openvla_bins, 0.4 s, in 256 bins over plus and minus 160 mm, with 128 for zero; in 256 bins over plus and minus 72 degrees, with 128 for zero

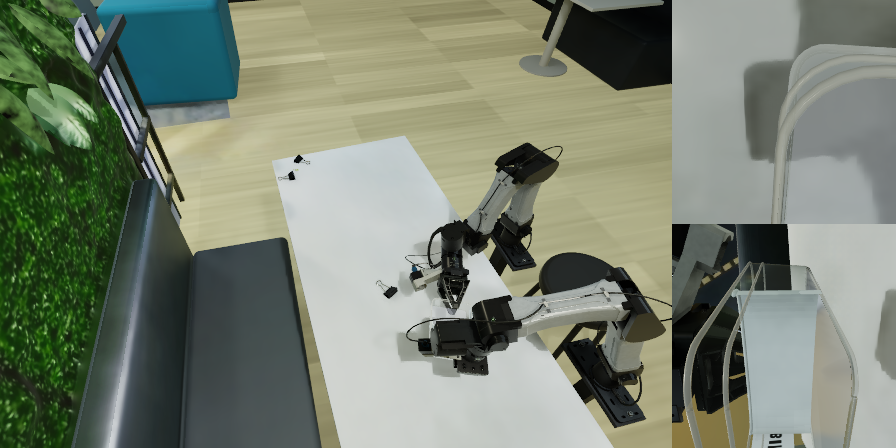R 304 215 965, -13 83 -54, 4 54 84, 41. L 302 323 898, 4 53 85, 11 -84 53, 26. Camera 979, -1 -67 -74

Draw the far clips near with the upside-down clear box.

129 128 128 128 128 128 0 129 119 112 128 126 130 71
